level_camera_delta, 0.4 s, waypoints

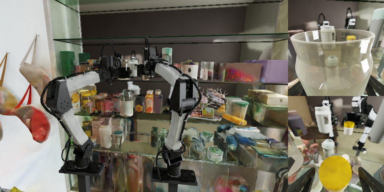R 15 61 1009, -11 21 97, 99 1 11, 82. L -133 59 1036, 35 -3 94, 94 1 -35, 94. Camera 637, 0 21 98, 100 0 0

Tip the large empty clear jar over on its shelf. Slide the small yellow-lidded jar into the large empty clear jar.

R498494506503499499499 L499492503504499497501
